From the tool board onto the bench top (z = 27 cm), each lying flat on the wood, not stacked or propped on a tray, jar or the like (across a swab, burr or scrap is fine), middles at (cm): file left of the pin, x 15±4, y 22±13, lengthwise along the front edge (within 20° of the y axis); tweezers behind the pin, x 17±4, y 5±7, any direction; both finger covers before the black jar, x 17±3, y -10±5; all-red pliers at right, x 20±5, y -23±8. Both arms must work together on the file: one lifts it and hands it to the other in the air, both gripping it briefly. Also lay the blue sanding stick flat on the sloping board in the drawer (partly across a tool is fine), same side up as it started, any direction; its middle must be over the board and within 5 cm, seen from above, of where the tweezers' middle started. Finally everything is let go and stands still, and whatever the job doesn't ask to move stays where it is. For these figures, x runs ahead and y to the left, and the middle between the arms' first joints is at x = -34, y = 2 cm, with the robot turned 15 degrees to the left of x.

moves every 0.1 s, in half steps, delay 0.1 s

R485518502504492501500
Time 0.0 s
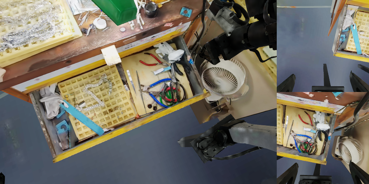C572 R559618325473589537583502556092 L412615228475589538584499555092

R469536506508482502500
R455552505512474503491
R446550499515466505491
R450538494513468504495
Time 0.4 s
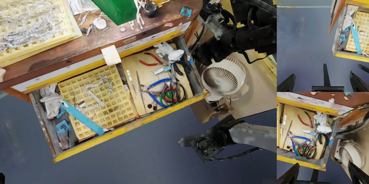C572 R554628329470587538578499563083 L412615228475589538584499555092

R446540492513466506483
R441542495517464507483
R446540492513466506492
R444542492513464506483
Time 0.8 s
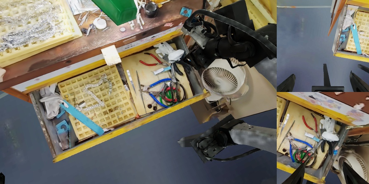C572 R546638329464585538567495574066 L412615228475589538584499555092

R440542497514462508483
R443542494512464508491
R441546495511464505482
R436552498511462505483
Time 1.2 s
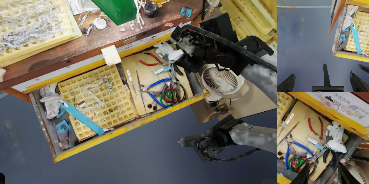C572 R538646331455580540555490583040 L412615228475589538584499555092

R438556498509464505492
R440560499507464504495
R437560502507462504495
R437558500507462504500
